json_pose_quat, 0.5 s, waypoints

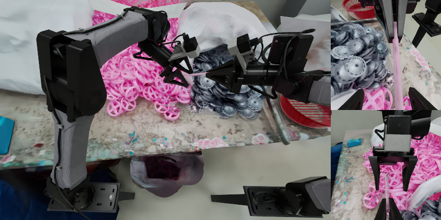R 336 -81 208, 27 93 -24, 96 -28 2, 5. L 367 -18 162, -27 -78 -56, -95 32 1, 65. Camera 6 52 522, 53 1 -85, 2 -100 0
{"right": {"position": [0.336, -0.081, 0.208], "rotation": [0.366, -0.625, -0.477, -0.498], "gripper": 0.005}, "left": {"position": [0.367, -0.018, 0.162], "rotation": [0.384, 0.519, -0.714, 0.269], "gripper": 0.065}}

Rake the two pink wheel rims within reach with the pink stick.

{"right": {"position": [0.348, -0.079, 0.187], "rotation": [0.360, -0.647, -0.463, -0.487], "gripper": 0.000}, "left": {"gripper": 0.066}}
